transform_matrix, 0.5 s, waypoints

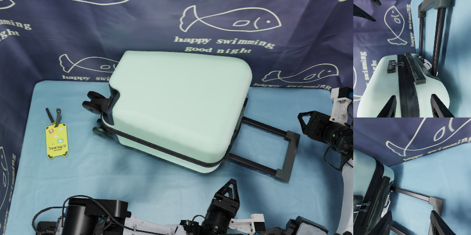R 307 -339 183, 67 30 -68, -7 -89 -45, 53. L 126 -127 128, 90 -36 -26, -23 11 -97, 46. Camera -79 10 1061, 40 1 -92, 3 -100 0
right matrix: 0.743 -0.065 0.666 0.307 -0.343 -0.892 0.295 -0.339 0.575 -0.448 -0.685 0.183; gripper: 0.053
left matrix: -0.377 -0.231 0.897 0.126 -0.926 0.108 -0.361 -0.127 -0.014 -0.967 -0.255 0.128; gripper: 0.046

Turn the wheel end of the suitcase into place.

right matrix: 0.743 -0.066 0.666 0.307 -0.343 -0.892 0.294 -0.339 0.575 -0.447 -0.685 0.183; gripper: 0.052
left matrix: -0.297 -0.451 0.842 0.130 -0.827 -0.319 -0.463 -0.083 0.478 -0.834 -0.278 0.244; gripper: 0.047
